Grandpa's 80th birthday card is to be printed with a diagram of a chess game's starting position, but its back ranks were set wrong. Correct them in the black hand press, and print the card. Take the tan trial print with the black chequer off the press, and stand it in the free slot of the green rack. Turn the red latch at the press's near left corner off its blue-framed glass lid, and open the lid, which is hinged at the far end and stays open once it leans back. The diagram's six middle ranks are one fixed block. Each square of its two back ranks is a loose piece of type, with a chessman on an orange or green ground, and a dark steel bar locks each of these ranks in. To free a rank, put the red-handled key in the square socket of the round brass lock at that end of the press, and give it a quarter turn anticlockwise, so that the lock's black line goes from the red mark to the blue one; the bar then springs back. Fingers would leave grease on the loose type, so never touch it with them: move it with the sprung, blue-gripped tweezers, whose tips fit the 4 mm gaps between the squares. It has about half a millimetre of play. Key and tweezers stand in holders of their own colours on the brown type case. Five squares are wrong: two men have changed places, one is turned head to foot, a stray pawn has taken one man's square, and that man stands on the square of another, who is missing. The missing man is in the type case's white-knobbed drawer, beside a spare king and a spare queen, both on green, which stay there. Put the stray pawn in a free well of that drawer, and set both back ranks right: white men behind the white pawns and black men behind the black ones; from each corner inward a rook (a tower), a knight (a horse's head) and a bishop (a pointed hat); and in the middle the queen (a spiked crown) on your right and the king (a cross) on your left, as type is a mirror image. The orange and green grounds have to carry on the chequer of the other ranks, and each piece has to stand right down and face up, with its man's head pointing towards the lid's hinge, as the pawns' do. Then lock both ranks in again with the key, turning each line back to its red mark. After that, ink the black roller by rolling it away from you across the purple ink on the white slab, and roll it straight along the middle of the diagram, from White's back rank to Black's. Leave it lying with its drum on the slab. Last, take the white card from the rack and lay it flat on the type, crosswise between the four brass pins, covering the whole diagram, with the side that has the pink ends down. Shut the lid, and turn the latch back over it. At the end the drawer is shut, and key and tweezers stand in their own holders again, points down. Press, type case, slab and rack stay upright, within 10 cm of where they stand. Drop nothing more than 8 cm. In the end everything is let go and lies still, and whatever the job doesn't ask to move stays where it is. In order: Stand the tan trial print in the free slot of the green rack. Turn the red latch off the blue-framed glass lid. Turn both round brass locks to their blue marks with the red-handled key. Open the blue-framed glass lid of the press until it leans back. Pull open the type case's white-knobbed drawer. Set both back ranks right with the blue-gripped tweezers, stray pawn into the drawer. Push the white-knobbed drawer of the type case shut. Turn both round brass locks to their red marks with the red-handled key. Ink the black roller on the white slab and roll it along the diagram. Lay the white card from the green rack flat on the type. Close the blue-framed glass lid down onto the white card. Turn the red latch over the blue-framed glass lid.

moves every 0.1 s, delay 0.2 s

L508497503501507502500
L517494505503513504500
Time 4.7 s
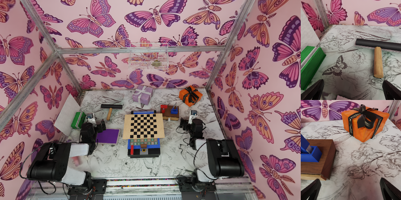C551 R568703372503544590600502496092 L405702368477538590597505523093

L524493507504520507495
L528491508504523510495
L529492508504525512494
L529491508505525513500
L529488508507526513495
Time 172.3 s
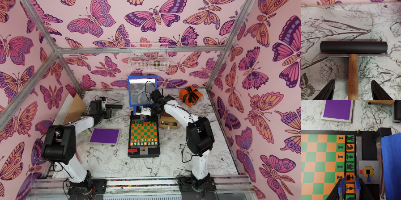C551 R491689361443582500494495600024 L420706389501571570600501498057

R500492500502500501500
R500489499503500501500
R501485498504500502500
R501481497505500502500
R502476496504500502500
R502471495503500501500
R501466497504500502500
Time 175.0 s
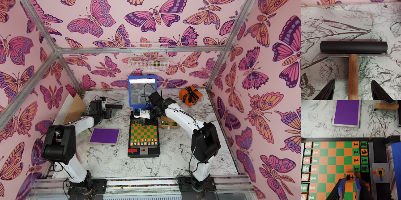C551 R490682352442582500496497600024 L420706389501571570600501498057

R499498501
R500502501
R500503500
R500503500
R500502500
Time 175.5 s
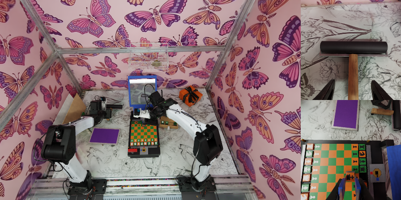C551 R489680352441581504496492600024 L420706389501571570600501498057

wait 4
R500504500
R499506500499500499500
R499508499498500498500
R498510499498500498500
R498511500497500498500
R499512500497500498500
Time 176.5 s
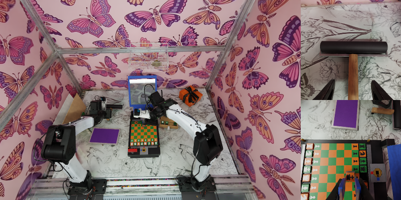C551 R489680351441581504496493600024 L420706389501571570600501498057

R499513501497500498500
R499512501497500498500
R499510501497500498500
R500509501
R500507500
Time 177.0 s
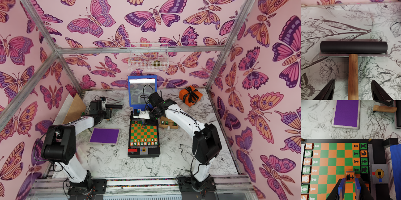C551 R489682351442582502496494600024 L420706389501571570600501498057

R500505500
R500505500
R500505500
R500504500
R500503500
hold
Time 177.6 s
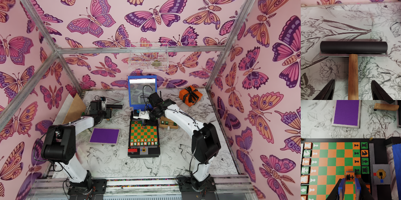C551 R489684351443582501496496600024 L420706389501571570600501498057

hold
hold
R500500500500500500504
hold
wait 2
R499498501
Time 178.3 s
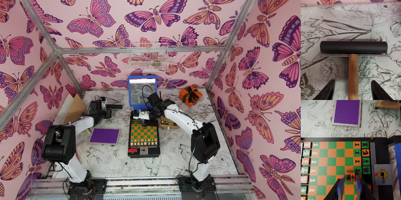C551 R489684351444583500496497600028 L420706389501571570600501498057

R499498501
R500498501
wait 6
R500496500501500501500
R500494500
R501491499502500501500
R501487497503499502500
R502483496
R503477495501500501500
R499475506502499501500
R496477516503499502500
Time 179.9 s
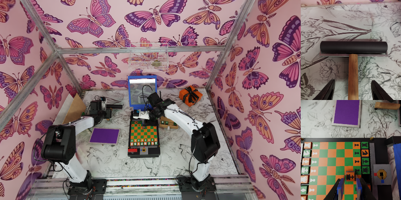C551 R489683351444583500496497600028 L420706389501571570600501498057

R494491523503499501500
R495511521
R498521518498499498500
R500516513
R500511508
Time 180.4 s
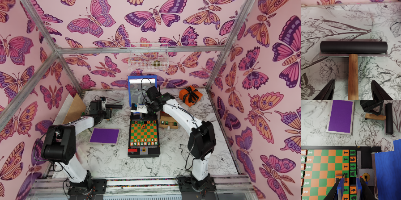C551 R485677358441581504496492600028 L420706389501571570600501498057

R500508506
R500510505
R500512505
R501516503
R503519500
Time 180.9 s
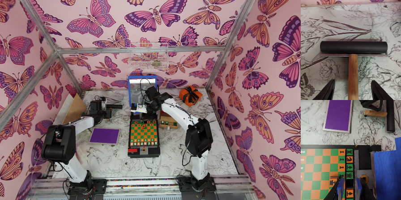C551 R485680361442581504496492600028 L420706389501571570600501498057

R504521499
R504517499
R503511501
R502507501
R502506501
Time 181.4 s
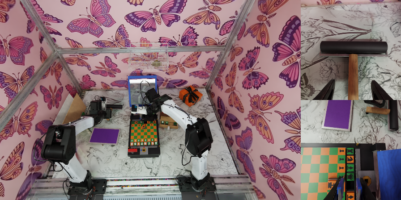C551 R485684360442582503495493600028 L420706389501571570600501498057

R503506501
R503506500
R503505500
R501503499
hold
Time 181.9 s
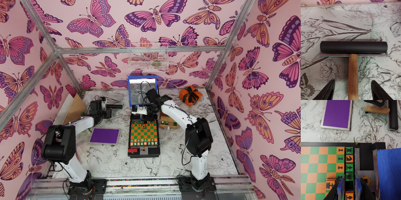C551 R485685361442582503495492600028 L420706389501571570600501498057

hold
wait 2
R500502500498500500500
R500504500
R500507501498500499500
R500509501497500498500
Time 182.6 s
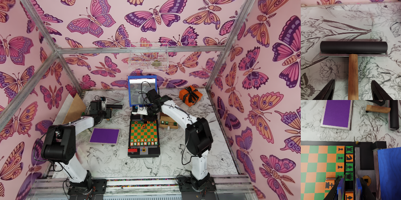C551 R485686361442581503495492600028 L420706389501571570600501498057

R500509500497500498500
R501507500
R501503500
R501503500
R501503500
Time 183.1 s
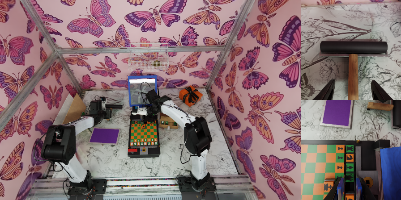C551 R485688361443582502495494600028 L420706389501571570600501498057

R501503500
R501503500
R501503500
R501503500
R501502499
R500501499
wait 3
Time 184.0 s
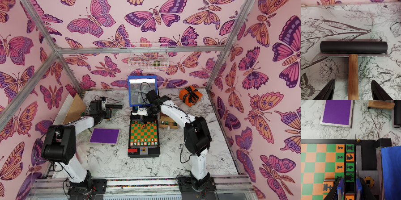C551 R486689361443582501495495600028 L420706389501571570600501498057

R500499500500500500493
R500499500500500500493
R500499500500500500495
hold
hold
hold
